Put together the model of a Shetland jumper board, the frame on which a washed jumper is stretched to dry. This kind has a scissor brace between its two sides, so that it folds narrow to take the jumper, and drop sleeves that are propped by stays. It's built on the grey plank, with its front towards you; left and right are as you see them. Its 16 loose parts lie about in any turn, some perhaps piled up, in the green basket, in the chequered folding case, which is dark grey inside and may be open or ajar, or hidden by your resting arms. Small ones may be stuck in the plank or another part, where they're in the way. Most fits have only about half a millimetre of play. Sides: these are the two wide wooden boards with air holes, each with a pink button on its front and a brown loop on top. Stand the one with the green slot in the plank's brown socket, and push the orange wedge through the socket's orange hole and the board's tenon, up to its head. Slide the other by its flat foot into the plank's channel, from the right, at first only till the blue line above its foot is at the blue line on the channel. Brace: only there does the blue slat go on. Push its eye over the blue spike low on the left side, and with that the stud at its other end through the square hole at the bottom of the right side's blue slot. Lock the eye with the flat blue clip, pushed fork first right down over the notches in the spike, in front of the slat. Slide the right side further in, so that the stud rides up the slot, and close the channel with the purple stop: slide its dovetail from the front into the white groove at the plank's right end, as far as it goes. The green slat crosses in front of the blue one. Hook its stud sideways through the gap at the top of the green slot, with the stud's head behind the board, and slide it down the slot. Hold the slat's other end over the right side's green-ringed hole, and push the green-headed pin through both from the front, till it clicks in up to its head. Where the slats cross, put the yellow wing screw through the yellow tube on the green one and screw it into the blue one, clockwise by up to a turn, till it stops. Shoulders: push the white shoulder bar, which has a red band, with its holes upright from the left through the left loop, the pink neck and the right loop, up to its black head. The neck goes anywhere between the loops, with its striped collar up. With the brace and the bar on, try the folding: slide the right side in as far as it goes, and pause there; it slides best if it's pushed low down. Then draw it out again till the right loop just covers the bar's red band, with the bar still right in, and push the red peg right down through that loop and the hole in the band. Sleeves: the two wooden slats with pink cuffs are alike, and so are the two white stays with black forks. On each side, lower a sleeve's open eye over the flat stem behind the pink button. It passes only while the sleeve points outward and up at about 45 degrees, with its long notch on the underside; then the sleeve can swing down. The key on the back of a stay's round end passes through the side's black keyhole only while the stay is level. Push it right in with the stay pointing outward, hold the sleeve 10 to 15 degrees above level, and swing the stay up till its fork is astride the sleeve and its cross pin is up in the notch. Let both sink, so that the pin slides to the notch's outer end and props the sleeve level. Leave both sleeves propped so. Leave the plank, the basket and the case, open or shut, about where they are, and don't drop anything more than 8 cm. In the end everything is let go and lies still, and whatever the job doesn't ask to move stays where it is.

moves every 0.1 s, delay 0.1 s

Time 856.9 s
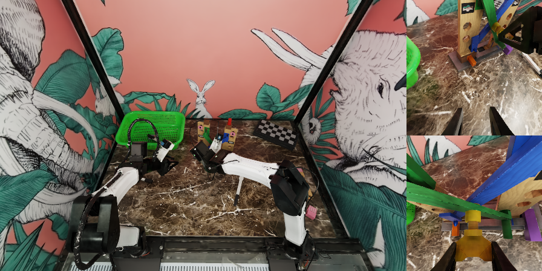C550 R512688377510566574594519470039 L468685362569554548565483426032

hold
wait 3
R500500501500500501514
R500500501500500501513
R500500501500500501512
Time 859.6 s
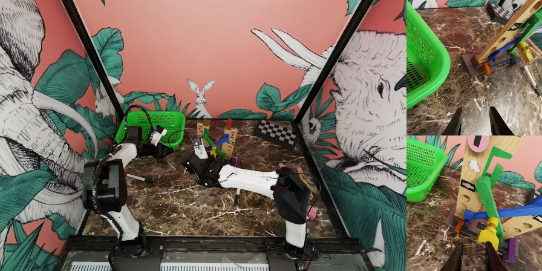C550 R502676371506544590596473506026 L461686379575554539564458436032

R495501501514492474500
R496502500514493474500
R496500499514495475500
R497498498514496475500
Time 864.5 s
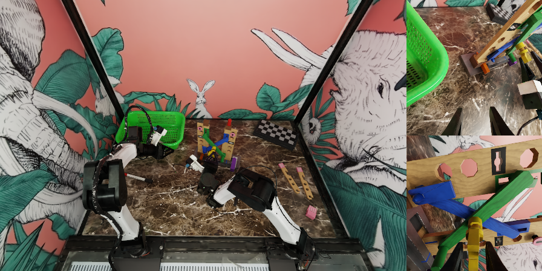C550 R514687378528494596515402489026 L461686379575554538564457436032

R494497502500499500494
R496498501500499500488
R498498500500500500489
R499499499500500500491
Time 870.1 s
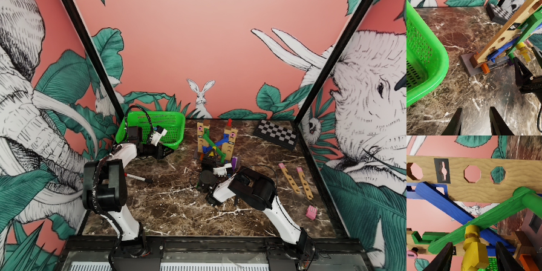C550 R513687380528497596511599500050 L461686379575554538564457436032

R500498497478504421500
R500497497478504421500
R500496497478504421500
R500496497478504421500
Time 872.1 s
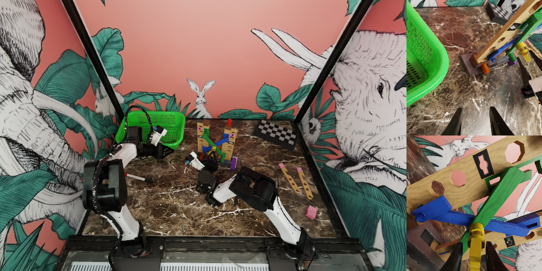C550 R512687379527496596540410485022 L461686379575554538564457436032

R501498500501500502488
R501499500500500502490
R500500500500500501493
R500501501500500501494
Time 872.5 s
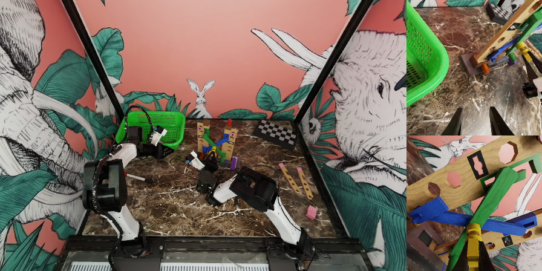C550 R513686379527496596542410484010 L461686379575554538564457436032

R500501501500500500495
R500501501500500500495
R500501501506499521504
R500501502511499543500
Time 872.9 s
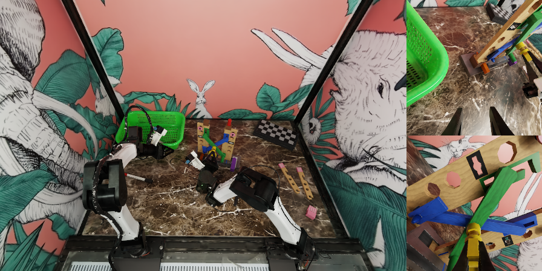C550 R513686379527496596543411484010 L461686379575554538564457436032

R501501502516498561500
R501501502519498570500
R501501503520498574500
R501501503520498576500
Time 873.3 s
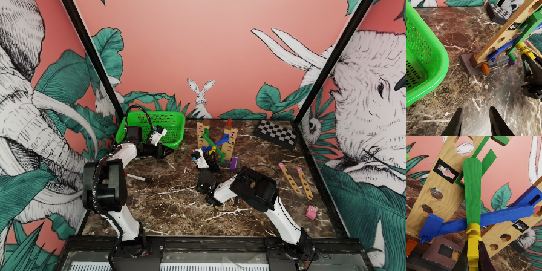C550 R513686379528496596586457473010 L461686379575554538564457436032

R501501503521498577500
R501501503521498577500
R501501504521498577500
R501501504521498578500
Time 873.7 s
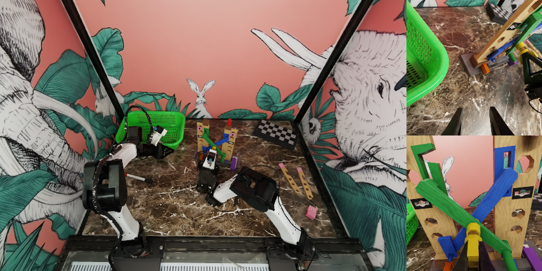C550 R513687379528497596591532474010 L461686379575554538564457436032

R501501504521498578500
R501501504521497578500
R501501504521497577500
R501501504521497577500
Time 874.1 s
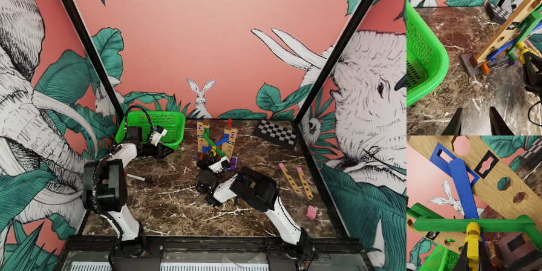C550 R512687379528498596550586487010 L461686379575554538564457436032

R500501504521497577500
R500501504521497577500
R500501504515498555500
R500501504509499534500
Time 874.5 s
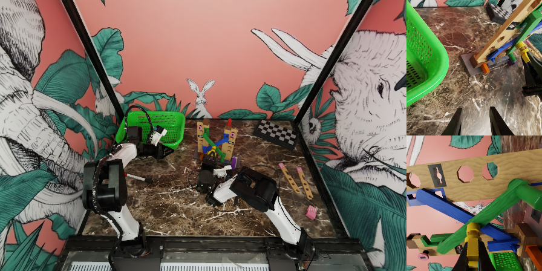C550 R512686379527499596479598507010 L461686379575554538564457436032

R500501504504499516500
R500501504502499507500
R500500504
R499500504
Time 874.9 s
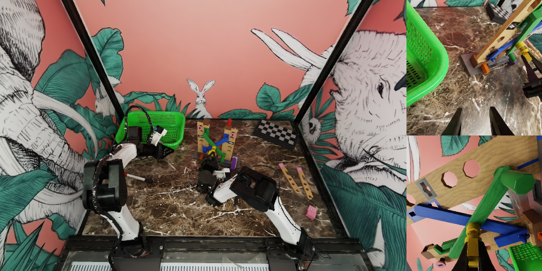C550 R512686379527499596458590513010 L461686379575554538564457436032

R499500503
R499500503
R499500503
R498500503
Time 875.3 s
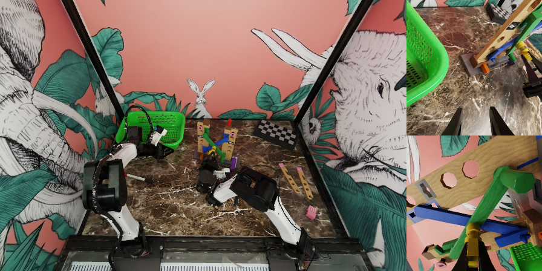C550 R512686379527499596457589513010 L461686379575554538564457436032

R498500502
R498500501
R498501501
R498501501
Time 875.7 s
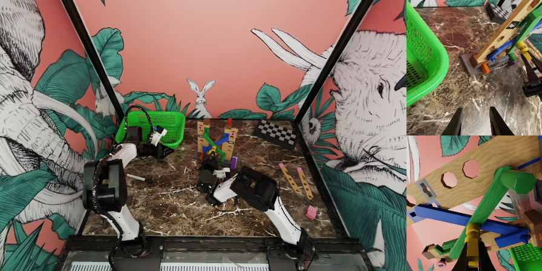C550 R513686380527499596458590513010 L461686379575554538564457436032

R498501501
R498501501
R498501501
R498501501
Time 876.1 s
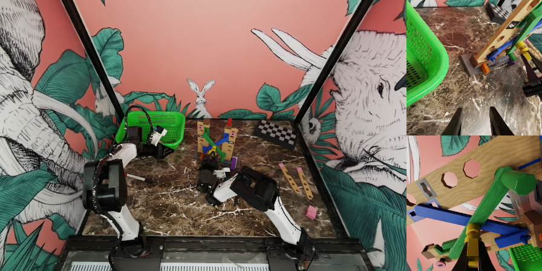C550 R513686380527499596459590513010 L461686379575554538564457436032

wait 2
R499500500
R500500500500500500500
R500500500500500500540
R500500500500500500540
R502501499499501500526
R507505497499503499500
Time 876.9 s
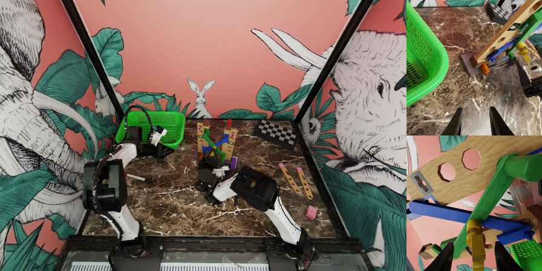C550 R511685381524498597458590512049 L461686379575554538564457436032

R508505496499504499500
R508503496499504500500
R507504497499504500500
R506503497
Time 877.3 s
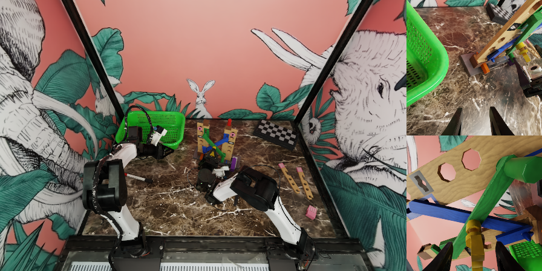C550 R511685381525499597458590512051 L461686379575554538564457436032

R503502498494502479500
R501502498488502457500
R500500498483502439500
R499500498480502429500
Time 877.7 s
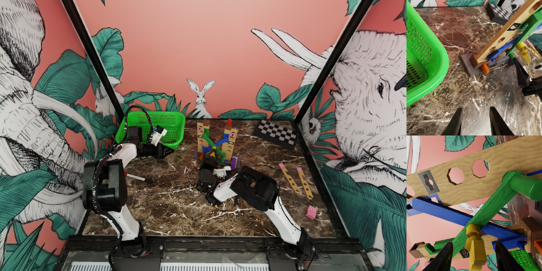C550 R512686380528499596486599505051 L461686379575554538564457436032

R498500499479502425500
R498499499478502423500
R498499499478502421500
R498499499478502421500
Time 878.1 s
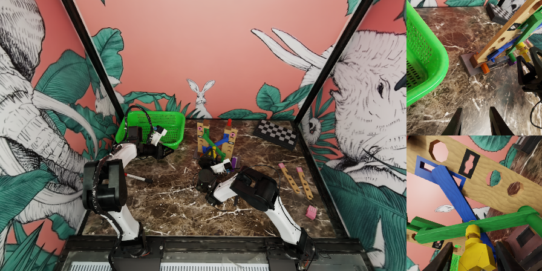C550 R513687380529499596546588487051 L461686379575554538564457436032

R498499499478501420500
R498499499478501421500
R497499499478501421500
R497498499478502421500
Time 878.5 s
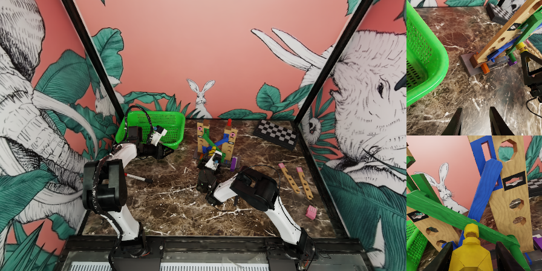C550 R513687380529498596592528472051 L461686379575554538564457436032

R497497499478502421500
R496497498478501421500
R495497498478501421500
R495497498479501421500
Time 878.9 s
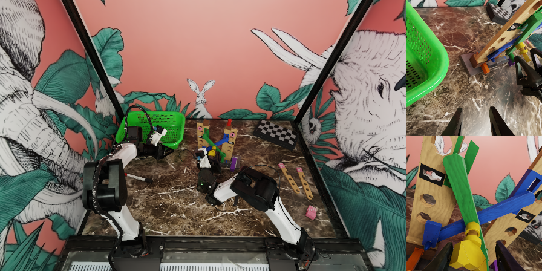C550 R514687380529497596578442475051 L461686379575554538564457436032

R495496498485500444500
R495496498491500466500
R495496498496499485494
R495496498499499493494
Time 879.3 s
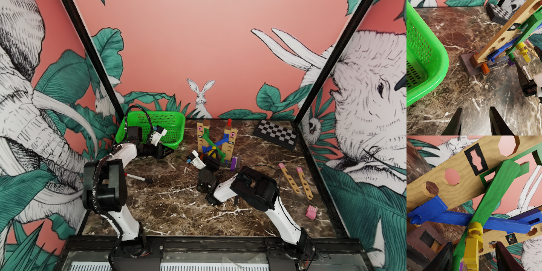C550 R514687380528497596544412484050 L461686379575554538564457436032

R495496498500499498488
R495495498501499500488
R496495498502499502488
R496495498502499503488
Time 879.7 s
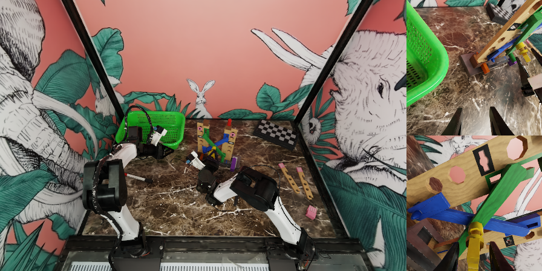C550 R513687379528497596538408486032 L461686379575554538564457436032

R497496499502499503488
R498497500501499503488
R499498501501500502488
R499499501500500502490
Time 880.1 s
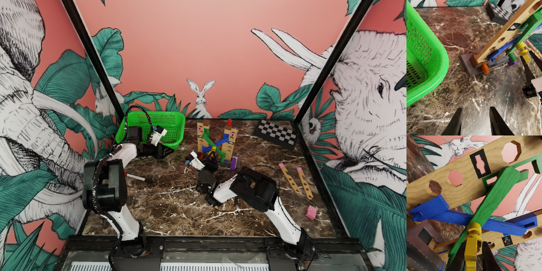C550 R513687379527496596539409485016 L461686379575554538564457436032

R499499501500500501492
R499499501500500501494
R500500501500500500495
R500500501500500500495
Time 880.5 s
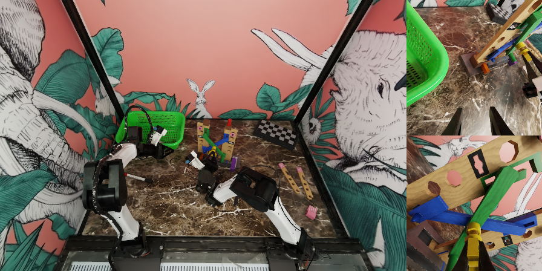C550 R513686379528496596541410485010 L461686379575554538564457436032

R500500501506499521504
R500500502512498543500
R500500502517498561500
R500500503519497570500
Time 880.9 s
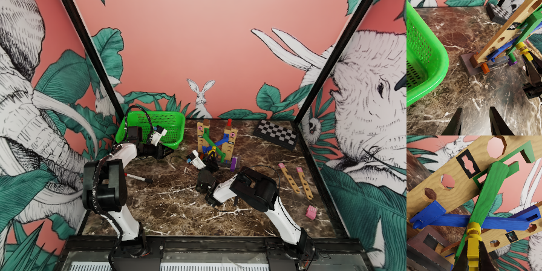C550 R513686379528496596559422480010 L461686379575554538564457436032

R500500503520497575500
R501500503521497577500
R501500503521497577500
R501500503521497577500
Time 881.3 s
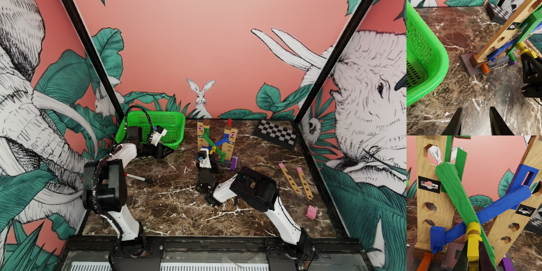C550 R513687379529497596595494471010 L461686379575554538564457436032

R501500504521497578500
R501500504521497578500
R501500504521497578500
R500500504521497577500
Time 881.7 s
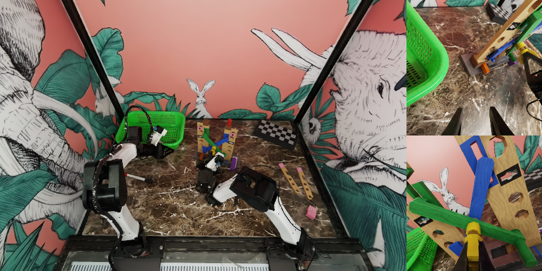C550 R512687379529498596571567479010 L461686379575554538564457436032

R500500504521497576500
R500500504521497576500
R501500504521497576500
R501500504521497576500
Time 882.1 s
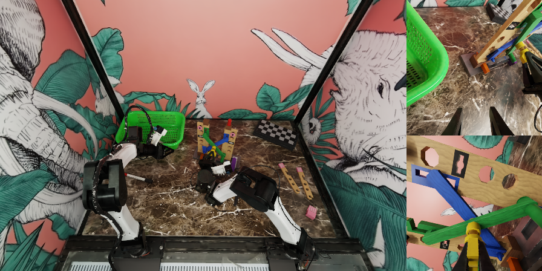C550 R512686379529499596505600499010 L461686379575554538564457436032

R500500503515497555500
R500500503509498533500
R500500503504498515500
R500500503502499506500
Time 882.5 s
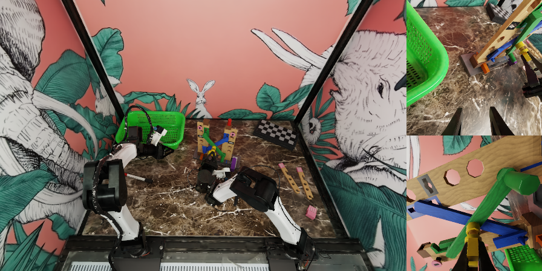C550 R512686379528499596462592512010 L461686379575554538564457436032

R500500503
R500500503
R500500503
R500500503
